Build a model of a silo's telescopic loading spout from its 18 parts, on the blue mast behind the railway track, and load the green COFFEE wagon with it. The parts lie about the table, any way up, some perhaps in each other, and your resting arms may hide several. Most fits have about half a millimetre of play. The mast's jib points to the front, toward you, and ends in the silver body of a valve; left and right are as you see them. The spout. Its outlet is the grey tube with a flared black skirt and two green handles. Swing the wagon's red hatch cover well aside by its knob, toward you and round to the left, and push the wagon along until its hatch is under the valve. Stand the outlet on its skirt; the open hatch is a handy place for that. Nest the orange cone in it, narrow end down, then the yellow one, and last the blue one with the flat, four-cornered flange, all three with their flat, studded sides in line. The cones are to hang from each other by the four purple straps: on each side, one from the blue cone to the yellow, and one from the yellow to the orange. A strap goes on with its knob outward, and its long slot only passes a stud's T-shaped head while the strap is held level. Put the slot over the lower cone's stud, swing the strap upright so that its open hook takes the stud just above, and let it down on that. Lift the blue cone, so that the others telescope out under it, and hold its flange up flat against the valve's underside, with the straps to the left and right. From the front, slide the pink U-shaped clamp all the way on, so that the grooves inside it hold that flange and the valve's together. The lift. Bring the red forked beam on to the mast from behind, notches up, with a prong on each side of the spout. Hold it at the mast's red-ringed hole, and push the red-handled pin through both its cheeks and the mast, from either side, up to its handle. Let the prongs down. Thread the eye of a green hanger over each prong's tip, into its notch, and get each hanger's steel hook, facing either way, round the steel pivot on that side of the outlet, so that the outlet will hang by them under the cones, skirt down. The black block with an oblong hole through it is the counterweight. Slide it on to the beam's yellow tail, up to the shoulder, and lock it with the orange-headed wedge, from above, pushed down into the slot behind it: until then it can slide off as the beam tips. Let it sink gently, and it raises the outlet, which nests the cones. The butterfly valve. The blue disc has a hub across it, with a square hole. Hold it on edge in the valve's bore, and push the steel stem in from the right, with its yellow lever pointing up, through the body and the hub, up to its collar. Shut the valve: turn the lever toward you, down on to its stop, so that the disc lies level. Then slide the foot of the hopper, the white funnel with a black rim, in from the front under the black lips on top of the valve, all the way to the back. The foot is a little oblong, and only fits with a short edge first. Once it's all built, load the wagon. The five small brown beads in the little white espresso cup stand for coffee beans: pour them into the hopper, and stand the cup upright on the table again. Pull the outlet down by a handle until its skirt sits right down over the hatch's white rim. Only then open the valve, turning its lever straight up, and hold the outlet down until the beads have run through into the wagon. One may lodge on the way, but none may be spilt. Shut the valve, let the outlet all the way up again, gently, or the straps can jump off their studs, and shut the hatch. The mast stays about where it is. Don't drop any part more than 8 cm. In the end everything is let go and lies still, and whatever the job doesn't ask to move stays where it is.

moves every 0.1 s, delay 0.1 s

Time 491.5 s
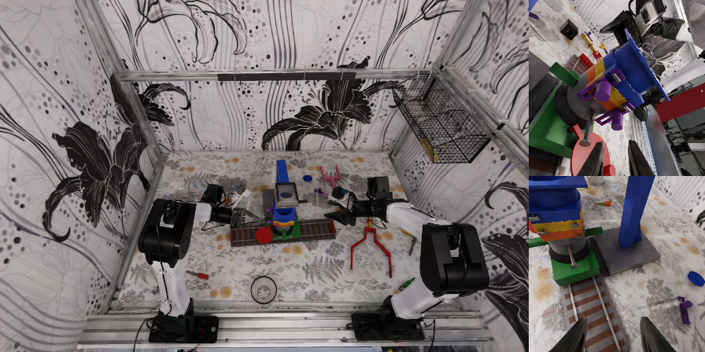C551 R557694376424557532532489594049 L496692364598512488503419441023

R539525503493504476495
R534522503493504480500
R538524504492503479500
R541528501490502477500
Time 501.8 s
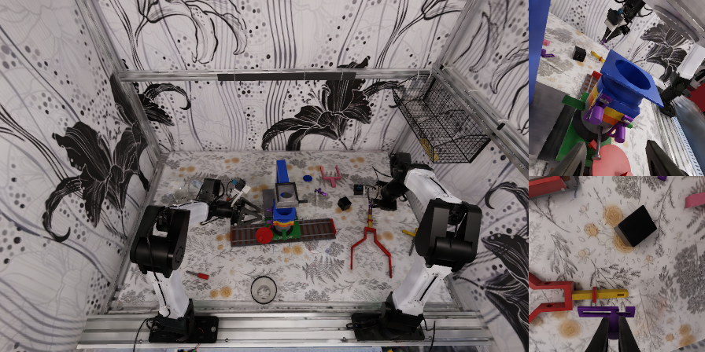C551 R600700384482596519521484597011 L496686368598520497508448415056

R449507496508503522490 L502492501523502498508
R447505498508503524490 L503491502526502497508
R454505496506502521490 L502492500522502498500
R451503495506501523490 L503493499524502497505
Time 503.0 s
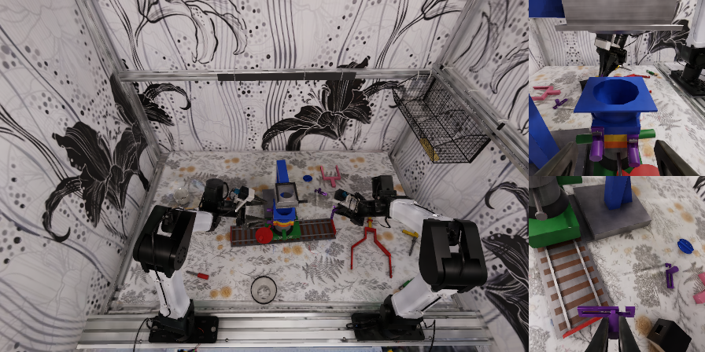C551 R565700379435567536534484593011 L501683369599513498499499400070

R450482488503489532490 L500505499
R451484485502486531490 L500505499
R454486482500484530490 L500505499
R456490480498482529490 L500504499
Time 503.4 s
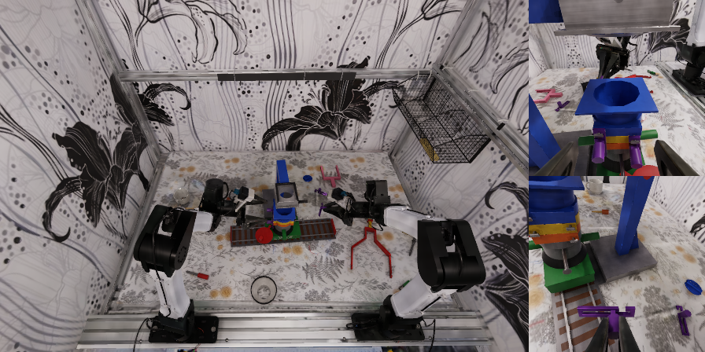C551 R552694378417545533531487594011 L501683369599512499499502400070

R459494476496480526490 L500503499
R462496474496480523490
R469498475497482518490
R475500475497485514490
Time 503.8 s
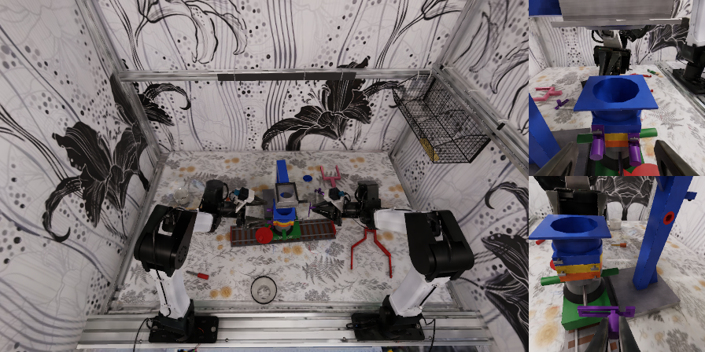C551 R541691375405525520519493598011 L501684369599513499499501400070

R479503477496487511490
R482506477496489508490
R484509478495490506490
R486510478495491505490
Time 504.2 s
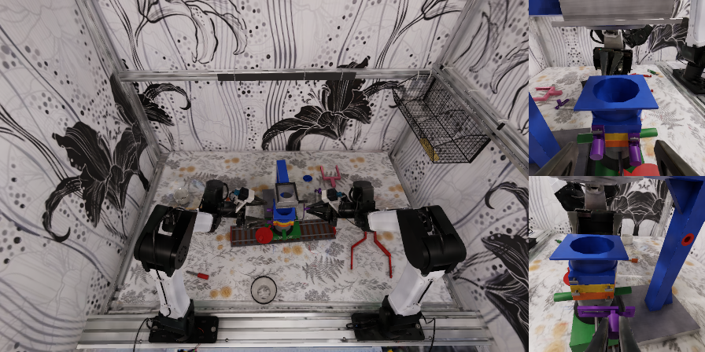C551 R536688373402516511510494599011 L501684369599513499499501400070

R487511479495492505490
R487513479494492504490
R487513479494492504490
R490512481495493503490
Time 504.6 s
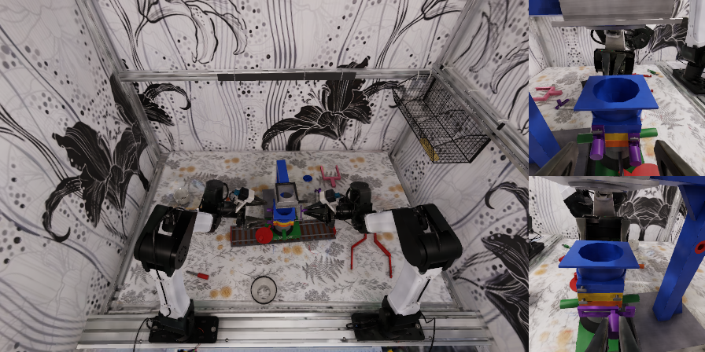C551 R533688371401512507506495600011 L501684369599513499499501400070

R492512483495494502490
R495513484495495502490
R495514484495495501490
R495514484495496501490
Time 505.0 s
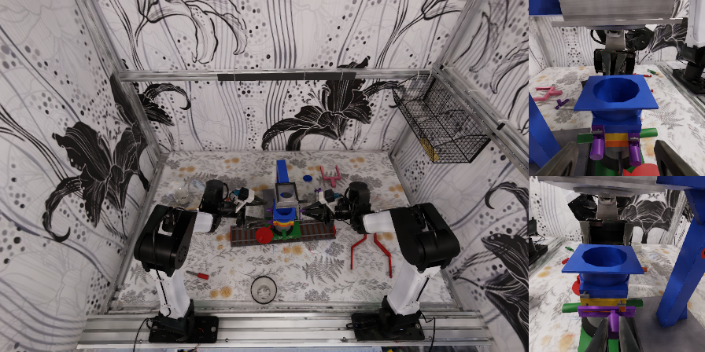C551 R532687370401511505504495600011 L501684369599513499499501400070

R495514484495496501490
R496512487496497501490
R498506493498498501490
R499501498
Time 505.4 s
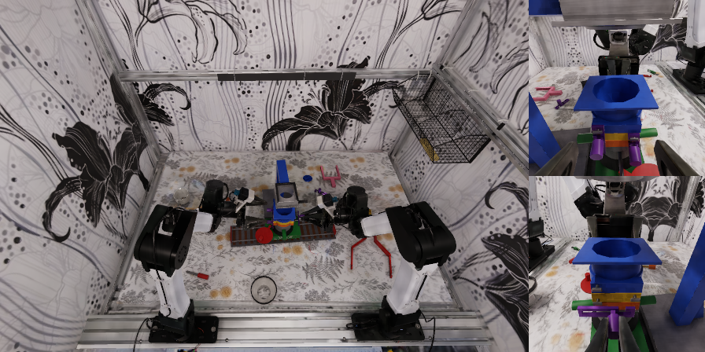C551 R531691367401510501501499600011 L501684369599513499499501400070

hold
hold
hold
R500502499
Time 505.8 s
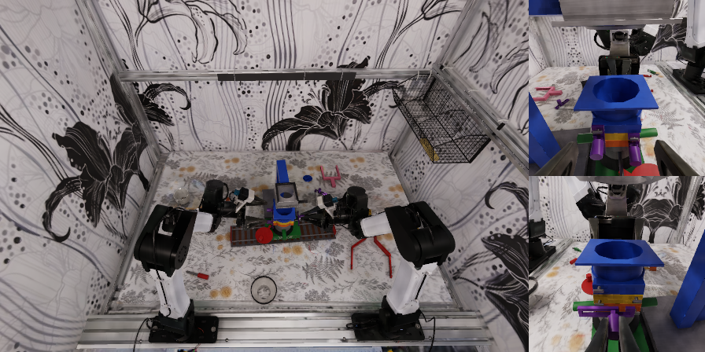C551 R531690367400509501501498600011 L501684369599513499499501400070

hold
hold
hold
hold
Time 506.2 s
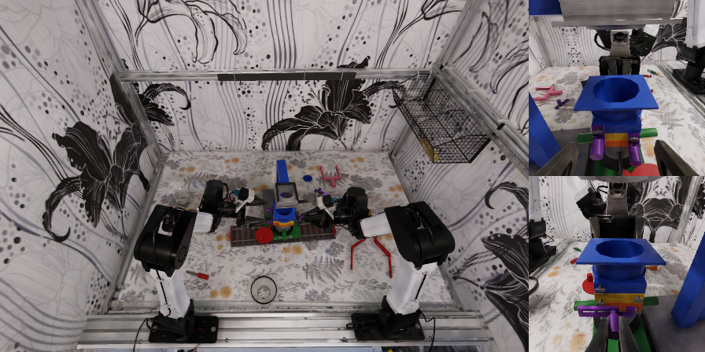C551 R531691366400509501501499600011 L501684369599513499499501400070

L506501500
L511501500
L511502501
L512501501500500500500
L510500503
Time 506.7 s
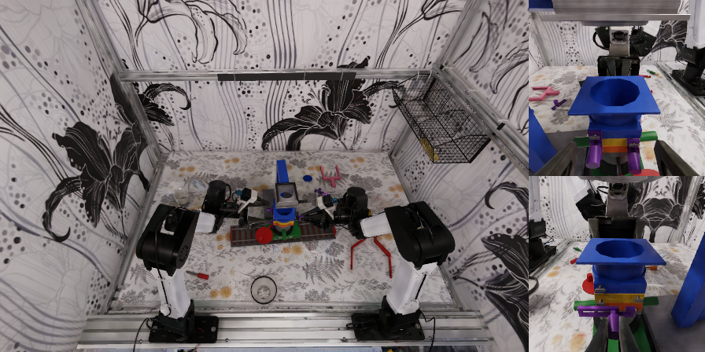C551 R531691366400509501501499600011 L503684368599513498499499400070

L510500503
L508499504
L508498504
L509497504
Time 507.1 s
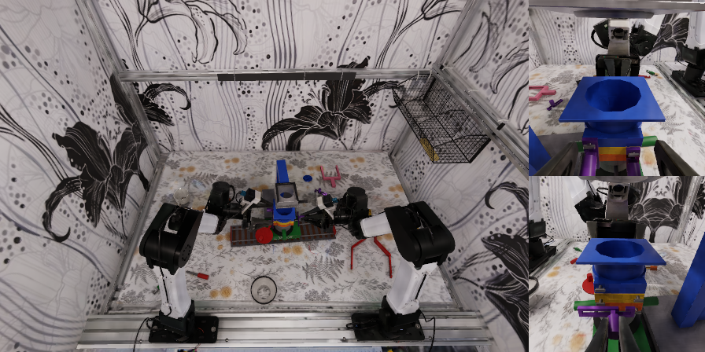C551 R531691366400509501501499600011 L506686368599513498498497400070

L509497504
L506497504
L503496505
L502496505
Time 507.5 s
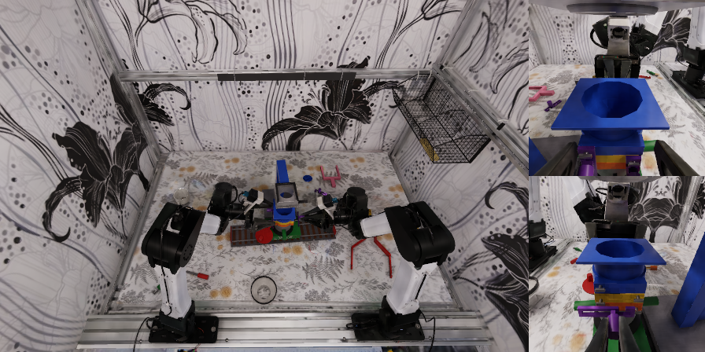C551 R531691366400509501501499600011 L508686368599513498498497400070

L502496505
L502496505
L502496504
L501496504
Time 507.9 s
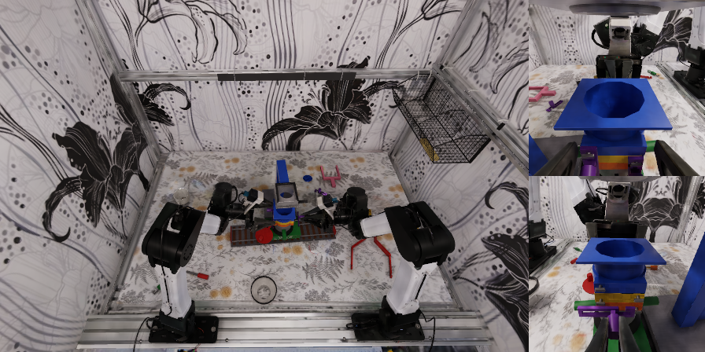C551 R531691366400509501501499600011 L508686368599513499499498400070

L501496503
L501498502
hold
hold
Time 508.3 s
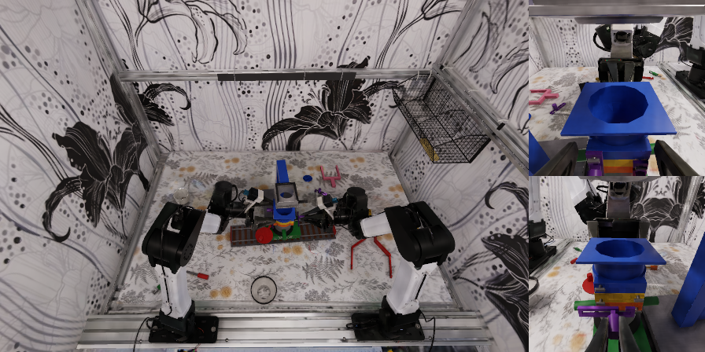C551 R531691366400509501501499600011 L508685369599513499499500400070

hold
hold
L500500499499500500484
L500500499499500500484
L500500499499500500491
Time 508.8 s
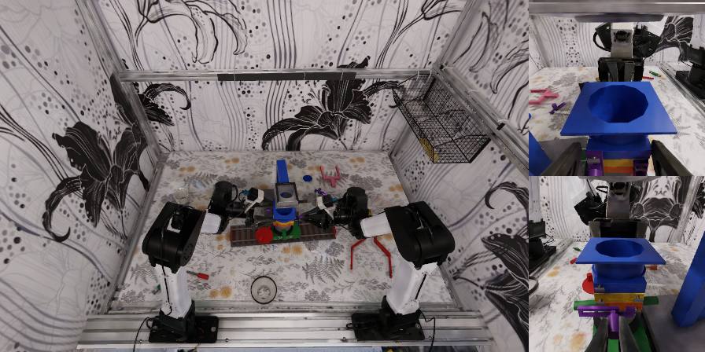C551 R531691366400510501501499600011 L508685369599513499499500400059

hold
hold
hold
L500500500500500500460
L500500500500500500460
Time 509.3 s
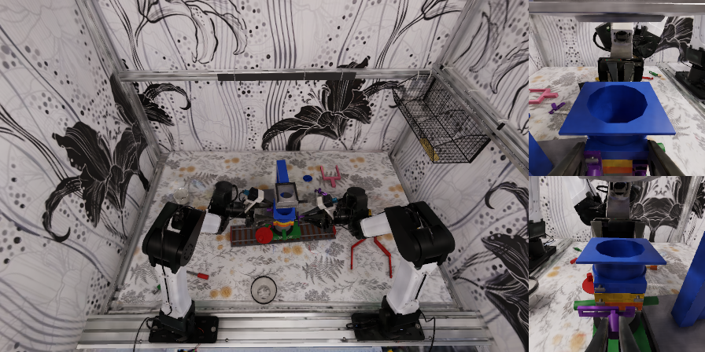C551 R531691366400510501501499600011 L508685369599513499499499400054

L500500500500500500460
L500500500500500500460
L500500500500500500460
L499503500499499501490
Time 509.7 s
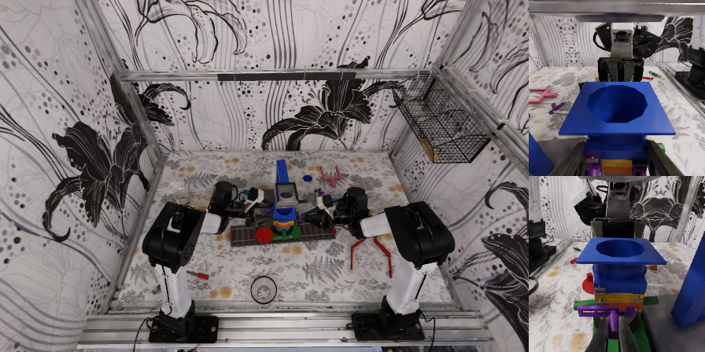C551 R531691366400510501501499600011 L508685369599513499499499400054

L499506499498499502490
L499507499497499502490
L499510499496498502490
L498513499494498503490
L498514499494498503490
L498513499494498503490
L498513498494498503490
L498513498494498503490
L498513498494498503490
L498513498494498503490
L498513498494498503490
L499512498494499503490
L499512498495499503490
L499512498495499502490
L499512498495499502490
L499512498495499502490
L499512498495499502490
L499511498495498502490
L499511498495499502490
L499512498495499502490
L499511498495499502490
L499511498495499502490
R499500500 L499511498495499502490
R498501499499500500490 L499511499495499502490
R498501499 L499511498495499502490
L499511498495499502490
L499511498495499502490
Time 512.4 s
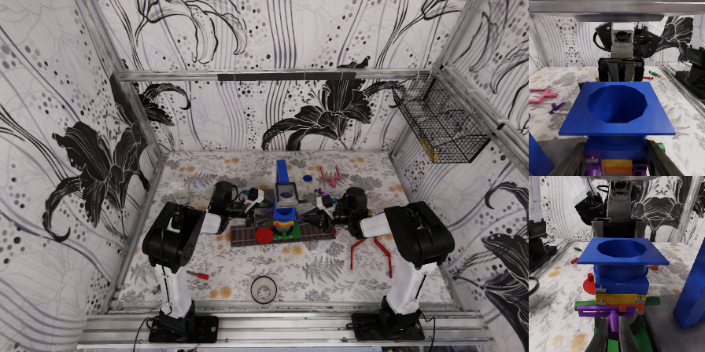C551 R530691366400510500500500600011 L508685369599513499499499400054

L499511498495499502490
L499511498495499502490
L499511499495499502490
L499511499495499502490
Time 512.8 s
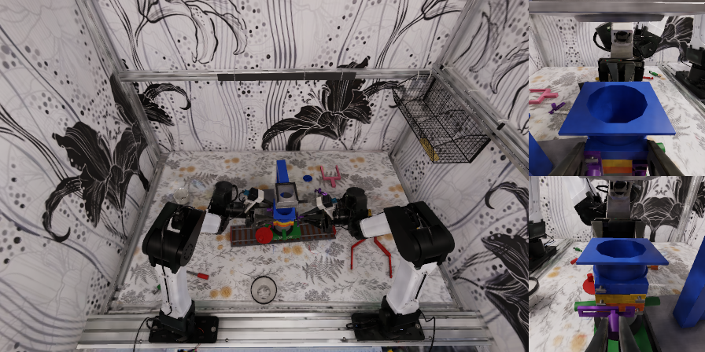C551 R530691366400510501501500600011 L508685369599513499499499400054

L499511498495499502490
L499511498495499502490
L499511498495499502490
L499511498495499502490
L499511498495499502490
L499511498495499502490
R497499500499500499490 L499511498495499502490
R494499499 L499511498495499502490
R494498500 L499511498495499502490
R496497501 L499511499495499502490
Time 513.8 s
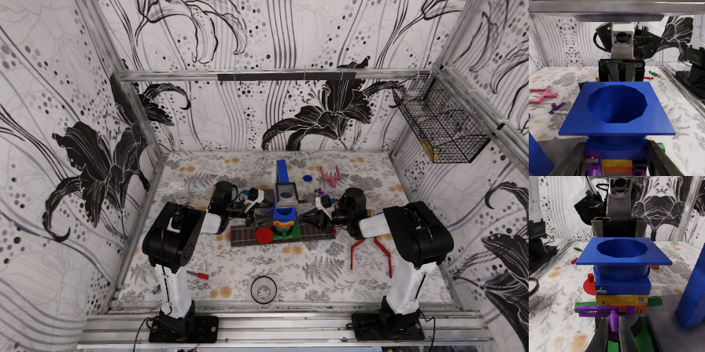C551 R529692365401510500500501600011 L508685369599513499499499400054

R499497502 L499511498495499502490
R499497502 L499511499495499502490
R498497502 L499511498495499502490
R497497502 L499511498495499502490
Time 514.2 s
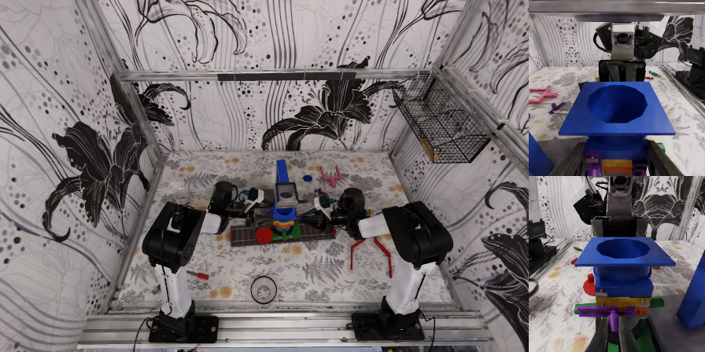C551 R528692365401511500501502600011 L508685369599513499499499400054

R498497502 L499511499495499502490
R498498502 L499511498495499502490
R498498502 L499511498495499502490
R498499502 L499511499495499502490
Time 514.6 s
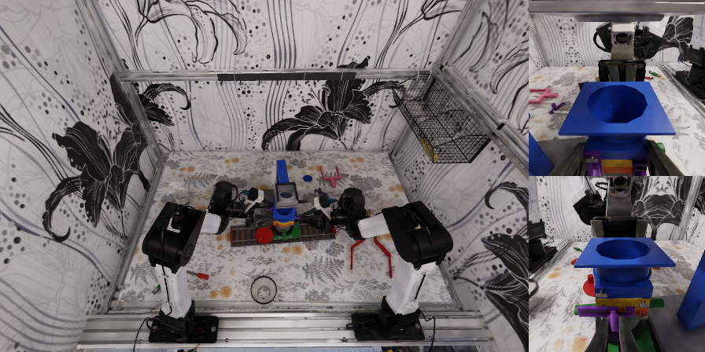C551 R528692365401510501501502600011 L508685369599513499499499400054

R498499502 L499511499495499502490
R499500502 L499511498495499502490
R500500503 L499511499495499502490
R500501503 L499511498495499502490
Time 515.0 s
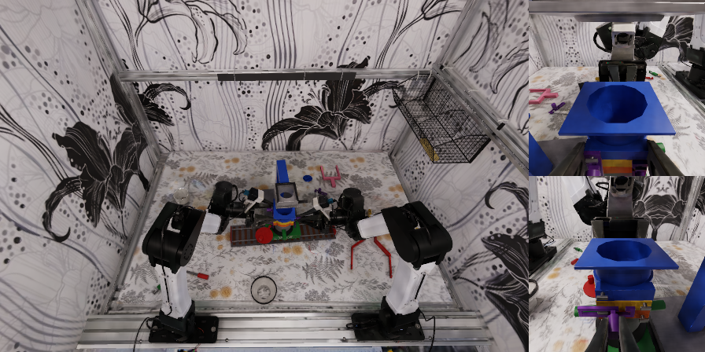C551 R527692365401510500500501600011 L508685369599513499499499400054

R500501502 L499511498495499502490
R500501502 L499511499495499502490
R499500502 L499511499495499502490
R499500502 L499511498495499502490
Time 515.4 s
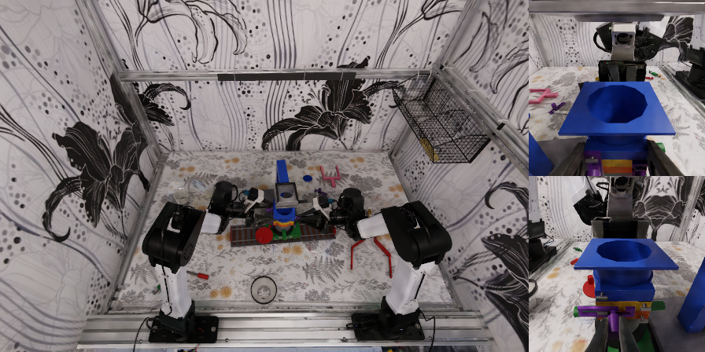C551 R527692365401510500500501600011 L508685369599513499499499400054

R499500502 L499511498495499502490
R499499502 L499511498495499502490
R499499502 L499511498495499502490
R499500502 L499511498495499502490
R500499502 L499511498495499502490
L499511499495499502490
L499511498495499502490
L499511499495499502490
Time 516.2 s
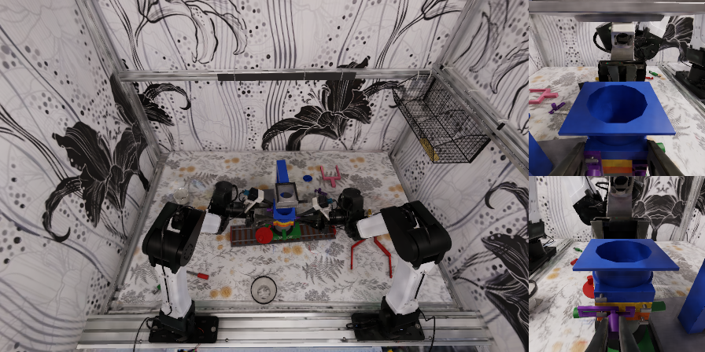C551 R527692365401510500500501600011 L508685369599513499499499400054

L499511499495499502490
L499511498495499502490
L499511498495499502490
L499511498495499502490
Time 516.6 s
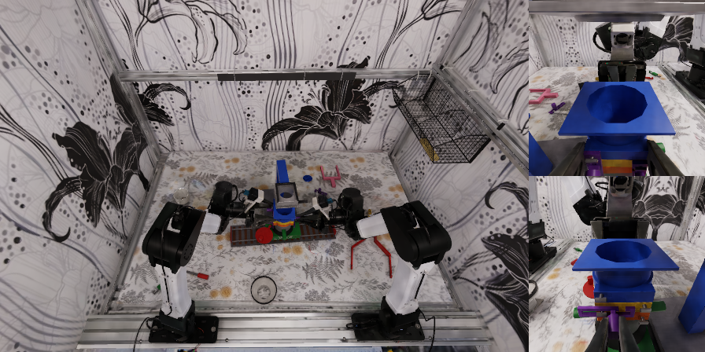C551 R527692365401510500500502600011 L508685369599513499499499400054

L499511498495499502490
R500499501501501501490 L499511498495499502490
L499511498495499502490
R500499501501501502490 L499511499495499502490
R500499500501501503490 L499511499495499502490
R500500499501501503490 L499511498495499502490
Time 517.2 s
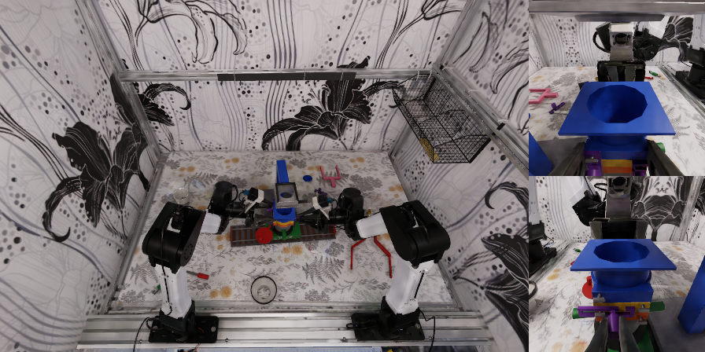C551 R527692366400509500501502600011 L508685369599513499499499400054

R500500498501501503490 L499511498495499502490
R500500498 L499511498495499502490
R500500498500500502490 L499511498495499502490
R500500498500500503490 L499511498495499502490
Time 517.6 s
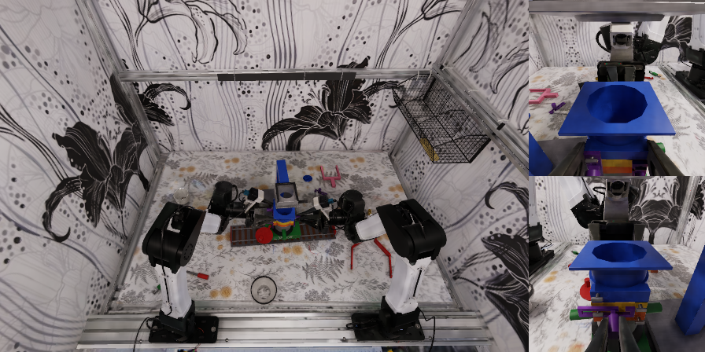C551 R527691366400507502502501600011 L508685369599513499499499400054

R500500498 L499511498495499502490
R500500498500500503490 L499511498495499502490
L499511498495499502490
R500499499506500502490 L499511498495499502490
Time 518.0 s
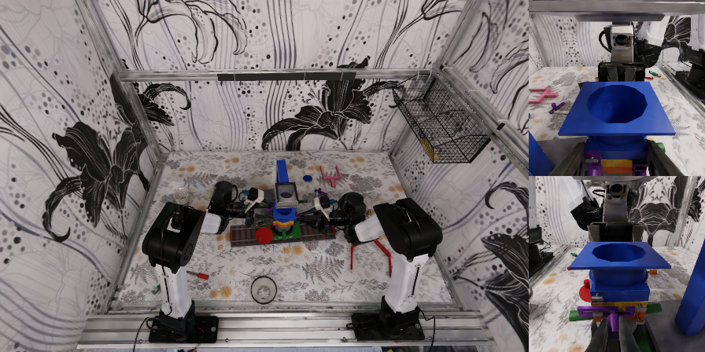C551 R527692366400504503503501600011 L508685369599513499499499400054

R500499499512499501490 L499511498495499502490
R500498498518499501490 L499511498495499502490
R500497498522499500490 L499511498495499502490
R500497498523499500490 L499511498495499502490
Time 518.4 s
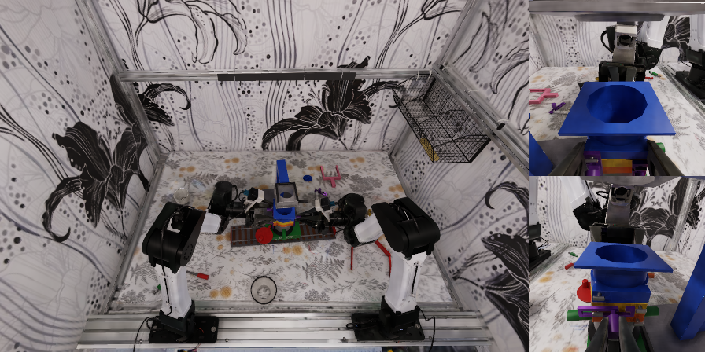C551 R527691366400503503503492600011 L508685369599513499499499400054

R500497498524499500490 L499511498495499502490
R501497498524499499490 L499511498495499502490
R501497498525499499490 L499511498495499502490
R501497498525499499490 L499511498495499502490
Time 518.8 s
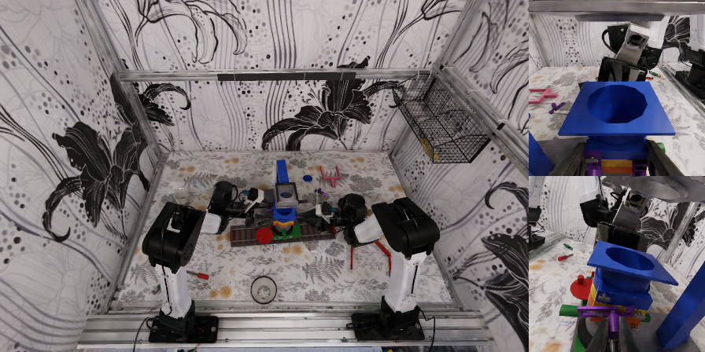C551 R527690367400502503503471596011 L508685369599513499499499400054

R501498498525500499490 L499511499495499502490
R501498497525500498490 L499511499495499502490
R500498497524501497490 L498511499495498502490
R500498497523501496490 L498511499495498502490
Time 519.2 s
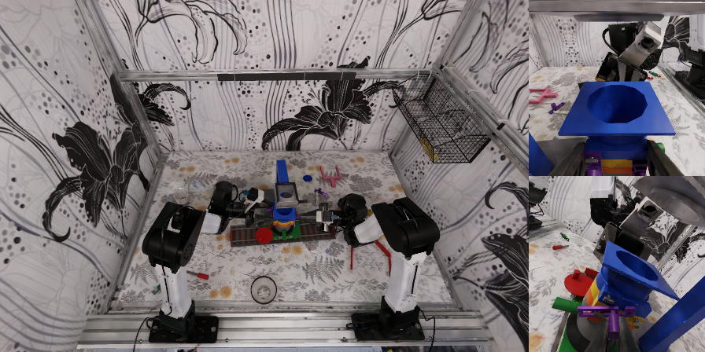C551 R527689366400502503502450586011 L508685369599513499499499400054

R500498497522502495490 L499511499495498502490
R500498497522502495490 L499511499495499502490
R500499497522502495490 L499511499495499502490
R500499497522501496490 L499511499495499502490
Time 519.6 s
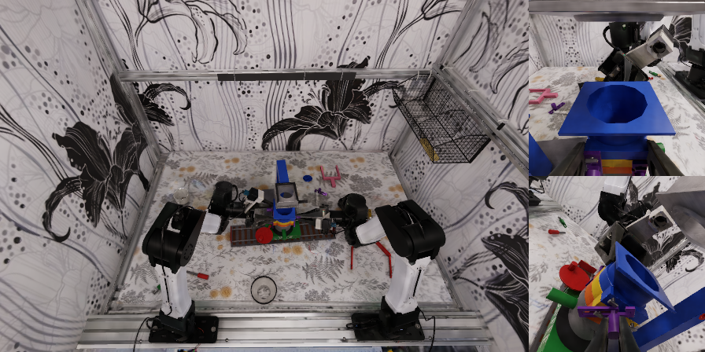C551 R527688366400504506501432573011 L508685369599513499499499400054

R500500496522501497490 L499511499495498502490
R500501497516500498490 L499511499495498502490
R500500498510500499490 L499511499495499502490
R500499499505500499490 L499511499495499502490
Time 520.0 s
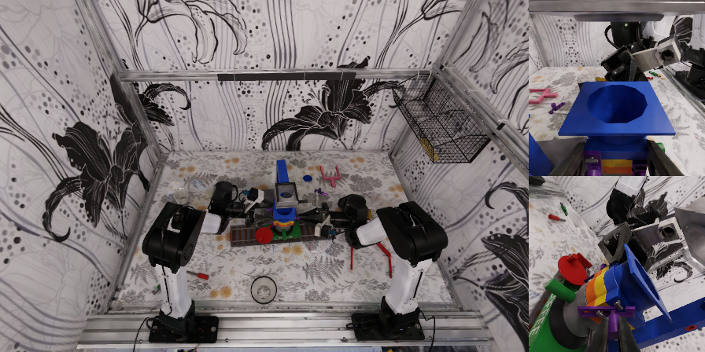C551 R527688366400505507500419559011 L508685369599513499499499400054

L498511499495499502490
L499511499495498502490
L499511499495498502490
L498511499495499502490
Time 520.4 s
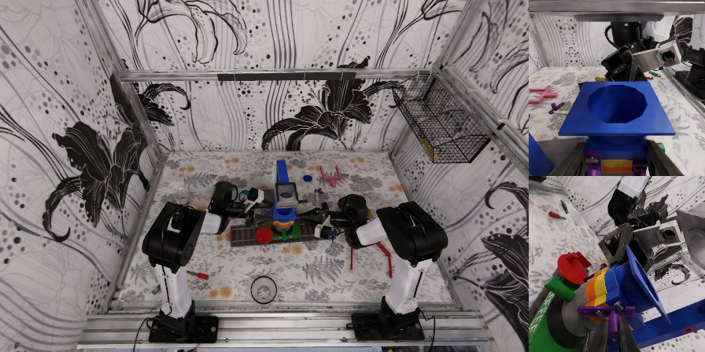C551 R527688366400505507500417556011 L508685369599513499499499400054

L498511499495499502490
L499511499495499502490
L499511499495499502490
L499511499495499502490
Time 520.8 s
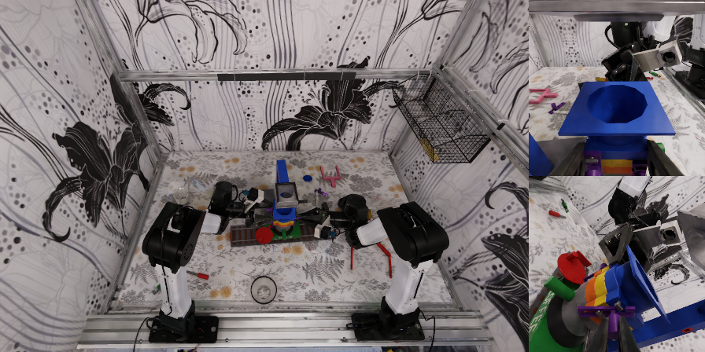C551 R527688366400506508499417556011 L508685369599513499499499400054

L499511499495499502490
L499511499495499502490
R500500499502500500490 L498511499495498502490
R501500499504500500490 L499511499495499502490
R501500498506500500490 L499511499495499502490
R500499499507500500490 L499511499495499502490
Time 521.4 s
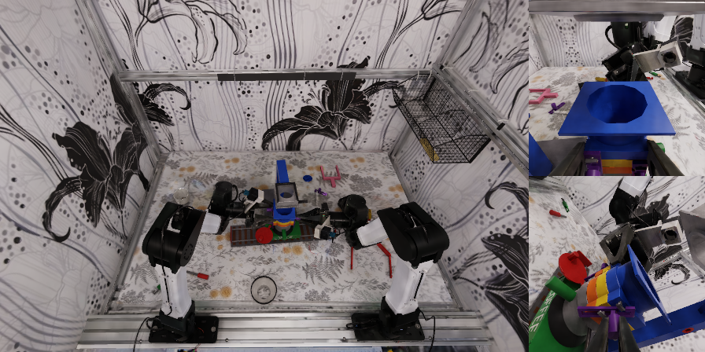C551 R527688365401506508499417555011 L508685369599513499499499400054

R500498499509501500490 L499511499495499502490
R500497500510501500490 L499511499495499502490
R501497500510501499490 L499511499495499502490
R501497501510501499490 L499511499495499502490
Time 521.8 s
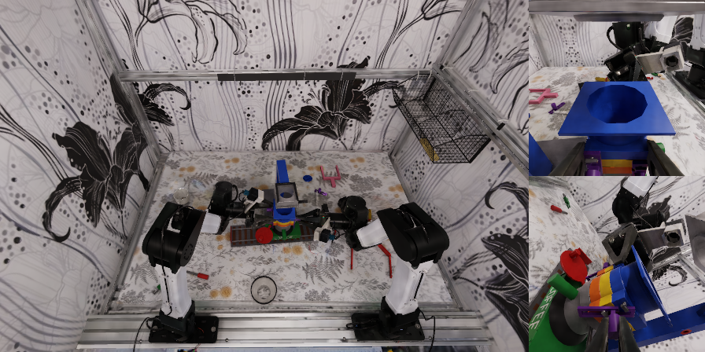C551 R527689365401507509499414550011 L508685369599513499499499400054

R501497500510501499490 L498511499495499502490
R500500500508500500490 L499511499495499502490
R500501499508500500490 L499511499495499502490
R500500499508500500490 L499511499495499502490
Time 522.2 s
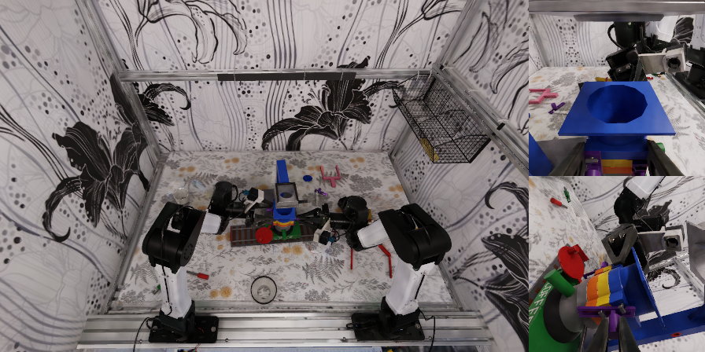C551 R527688365401507510499410543011 L508685369599513499499499400054

R500501499507500500490 L499511499495499502490
R500501499506500500490 L499511499495499502490
R500501500506500500490 L499511499495499502490
R500501500506500500490 L499511499495499502490
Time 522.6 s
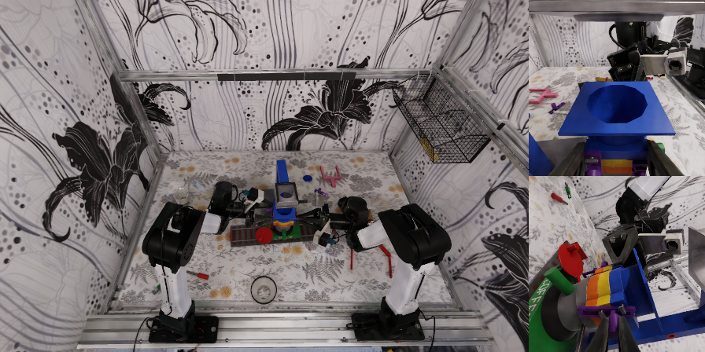C551 R527688365401506511498407538011 L508685369599513499499499400054

R500501500505500500490 L499511499495499502490
R501502500505500500490 L498511499495499502490
R501502500505499500490 L499511499495499502490
R501502500505499500490 L499511499495499502490
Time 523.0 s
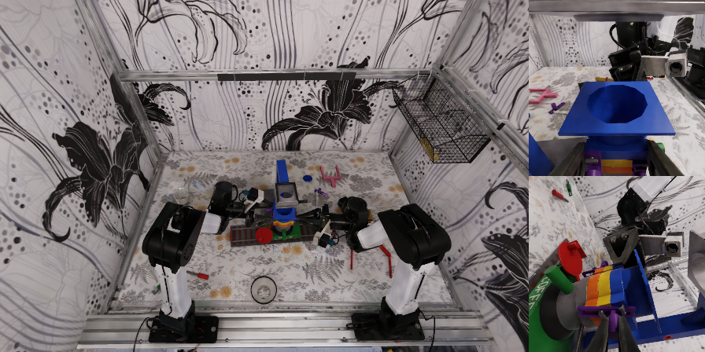C551 R527688365401506512498406534011 L508685369599513499499499400054

R500502500505499500490 L499511499495499502490
R500503500504499500490 L499511499495499502490
R500503500503499500490 L499511499495499502490
R500503500 L499511499495499502490
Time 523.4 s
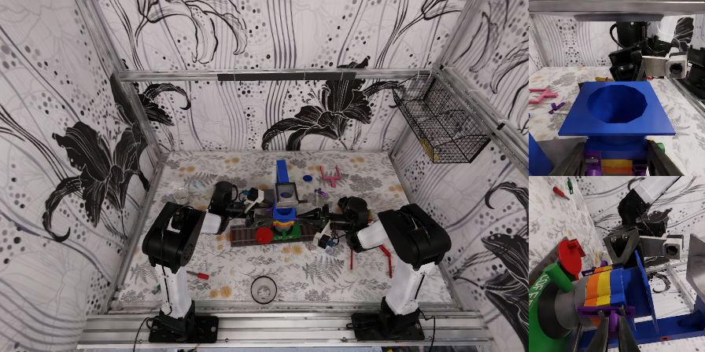C551 R527687365401506512498405530011 L508685369599513499499499400054

R500503500 L499511499495499502490
R501503500 L499511499495499502490
R500504499 L499511499495499502490
R500503500 L499511499495499502490
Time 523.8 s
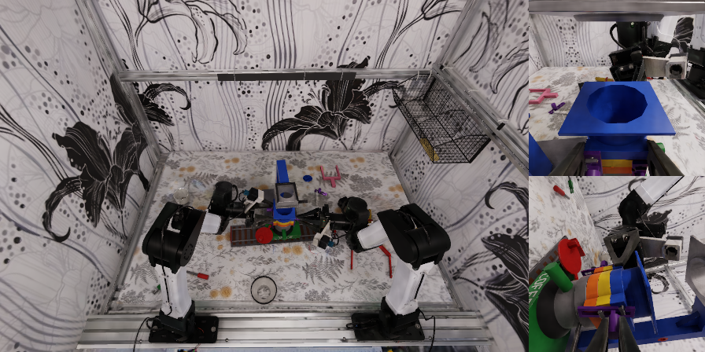C551 R527687365401506512498404528011 L508685369599513499499499400054

R501503500 L499511499495499502490
R501502500 L499511499495499502490
L498511499495499502490
L499511499495499502490
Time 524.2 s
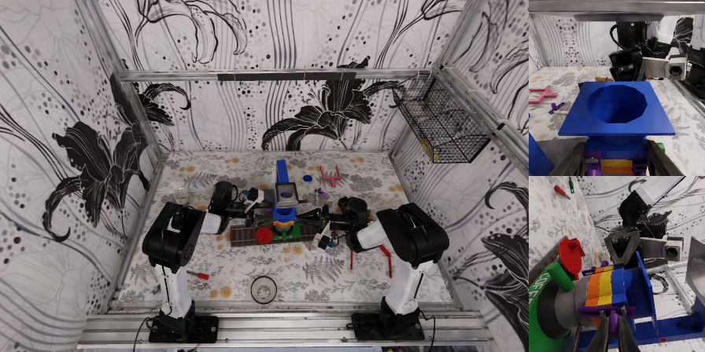C551 R527688365401505511498404528011 L508685369599513499499499400054

L499511499495499502490
L499511499495499502490
L499511499495499502490
L499511499495499502490
L499511499495499502490
L499511499495499502490
L499511499495499502490
R500500499504500500490 L499511499495499502490
R500499498508500500490 L499511499495499502490
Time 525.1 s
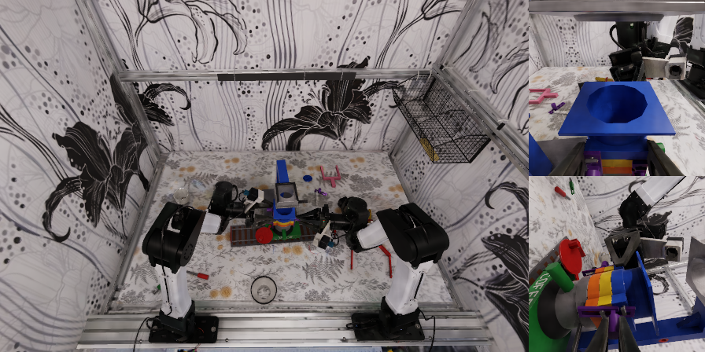C551 R527688365401505511498404528011 L508685369599513499499499400054

R500499498511500500490 L499511499495499502490
R500499498513500500490 L499511499495499502490
R501499498515501500490 L499511499495499502490
R501499498516501500490 L499511499495499502490
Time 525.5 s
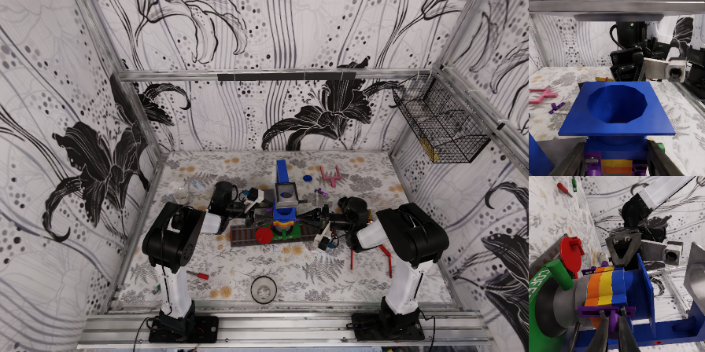C551 R527687364401505511497402520011 L508685369599513499499499400054

R501499498516501500490 L499511499495499502490
R500499498516501500490 L499511499495499502490
R501500498515501500490 L499511499495499502490
R501500498516502501490 L499511499495499502490
